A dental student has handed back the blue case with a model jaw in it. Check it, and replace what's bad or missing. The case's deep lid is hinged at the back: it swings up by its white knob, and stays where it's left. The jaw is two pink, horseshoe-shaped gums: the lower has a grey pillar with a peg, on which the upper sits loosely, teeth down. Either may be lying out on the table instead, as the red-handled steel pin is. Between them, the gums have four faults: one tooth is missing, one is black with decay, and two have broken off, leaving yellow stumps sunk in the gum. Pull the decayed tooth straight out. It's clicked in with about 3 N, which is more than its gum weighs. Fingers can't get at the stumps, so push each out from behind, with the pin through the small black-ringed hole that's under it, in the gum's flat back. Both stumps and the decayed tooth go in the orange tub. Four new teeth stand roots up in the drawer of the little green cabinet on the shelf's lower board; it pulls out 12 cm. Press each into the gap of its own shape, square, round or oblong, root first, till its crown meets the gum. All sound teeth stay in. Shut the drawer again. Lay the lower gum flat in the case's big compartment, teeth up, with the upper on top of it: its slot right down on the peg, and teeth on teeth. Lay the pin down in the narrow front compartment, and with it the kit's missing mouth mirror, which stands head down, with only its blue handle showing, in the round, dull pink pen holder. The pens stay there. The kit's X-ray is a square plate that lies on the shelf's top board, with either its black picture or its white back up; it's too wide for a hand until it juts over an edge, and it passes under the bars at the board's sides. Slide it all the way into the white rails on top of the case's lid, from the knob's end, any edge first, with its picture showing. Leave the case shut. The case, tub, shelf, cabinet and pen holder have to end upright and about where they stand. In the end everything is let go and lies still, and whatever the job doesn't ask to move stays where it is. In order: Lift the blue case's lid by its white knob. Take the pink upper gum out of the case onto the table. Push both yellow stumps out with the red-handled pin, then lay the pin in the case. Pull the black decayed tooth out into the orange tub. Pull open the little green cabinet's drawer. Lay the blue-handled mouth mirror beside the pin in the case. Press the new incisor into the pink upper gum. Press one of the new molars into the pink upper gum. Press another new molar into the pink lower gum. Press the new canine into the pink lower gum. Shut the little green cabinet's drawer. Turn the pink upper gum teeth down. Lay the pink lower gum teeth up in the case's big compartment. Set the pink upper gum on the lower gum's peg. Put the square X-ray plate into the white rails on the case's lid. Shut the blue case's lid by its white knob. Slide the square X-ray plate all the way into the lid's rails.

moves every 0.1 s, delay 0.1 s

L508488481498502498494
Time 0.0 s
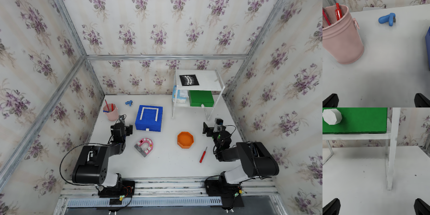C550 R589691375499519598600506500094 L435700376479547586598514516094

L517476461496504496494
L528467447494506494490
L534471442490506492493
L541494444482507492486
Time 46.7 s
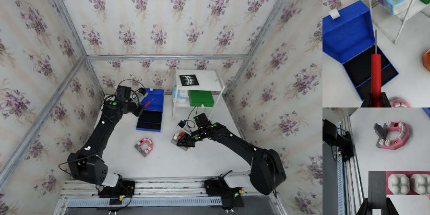C550 R527683325425564483517543589021 L478652376544570556579500438012

R498531471531452489490 L495507494496499501490
R499532472529452492490 L496505496497499501490
R499532473526451493490 L496504497
R501531476523454495490 L498502498
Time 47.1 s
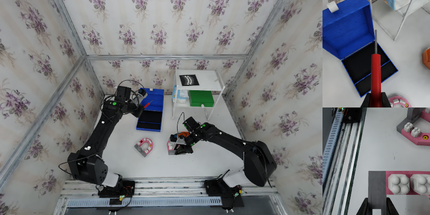C550 R524693317442576470474517595021 L477654375543572554579499439012

R501529479520456496490 L499501499
R503527481516461497490
R504527483513465497490
R505528487509473498490
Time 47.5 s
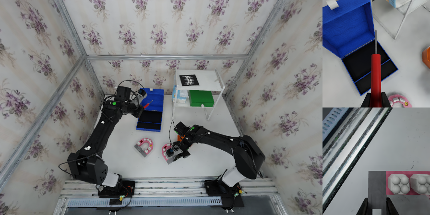C550 R523702311455582463440503580021 L477654375542573554579499439012

R506529490506479497490
R507531495503487498490
R508534496501492497490
R509531495500496497490
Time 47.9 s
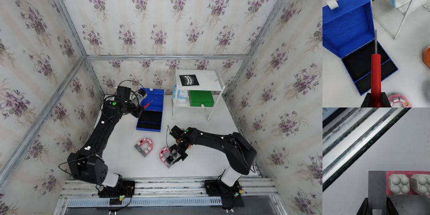C550 R523710311460583462430499571021 L477654375542573554579499439012

R509525495499498497490
R508519495499498497490
R507516495499498497490
R508513494498499496490
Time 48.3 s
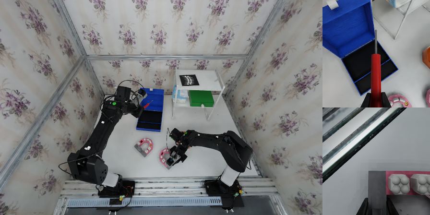C550 R522714312459583463430497571021 L477654375542573554579499439012

R510511493497499495490
R511508492497499495490
R511508492497499495490
R511507492497499495490
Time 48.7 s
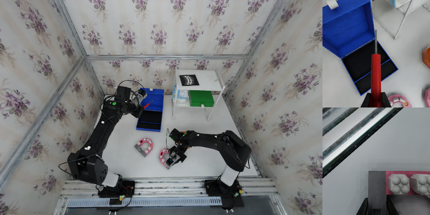C550 R522715312458583464430496571021 L477654375542573554579499439012

R512507492496499495490
R511507492497499495490
R509505494497499496490
R507504495497500496490
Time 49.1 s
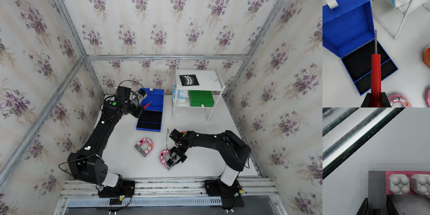C550 R523716311460584463429497570021 L477654375542573554579499439012

R507504495497500496490
R507503495497500496490
R507503495497501496490
R506503496498501497490
